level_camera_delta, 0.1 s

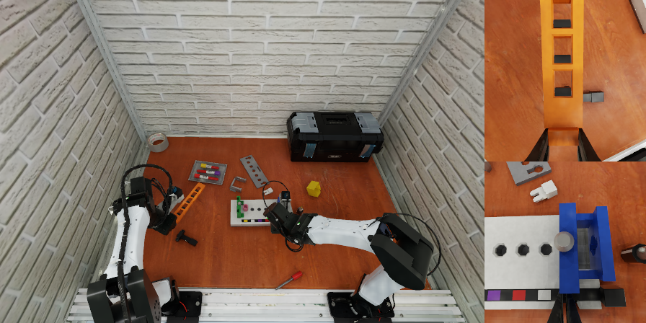R 155 847 397, -2 79 61, 100 2 1, 3. L -243 776 345, 18 95 25, 88 -5 -47, 25. Camera 895, 1 78 62, 100 -1 0

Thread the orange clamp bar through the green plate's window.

R504507498500502498499 L481484518509481502475
